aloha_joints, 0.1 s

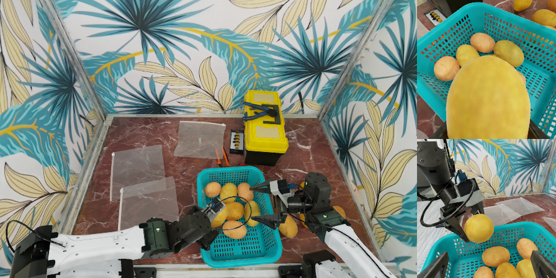R joints 10 47 23 3 -73 -19, 170 -108 221, 8 99 -11, 99 -9 -5, 92. L joints -73 62 37 -17 -21 -15, 145 20 144, 52 -56 -65, -75 -66 -3, 65. Camera -120 49 895, 63 -2 -78, -2 -100 2
[-1.280, 1.089, 0.643, -0.300, -0.361, -0.263, 0.69, 0.176, 0.815, 0.398, 0.044, -1.268, -0.330, 0.99]

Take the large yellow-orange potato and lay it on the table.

[-1.076, 0.999, 0.474, 0.127, 0.049, 0.013, 0.25, 0.240, 0.879, 0.319, 0.500, -1.247, -0.075, 1.00]
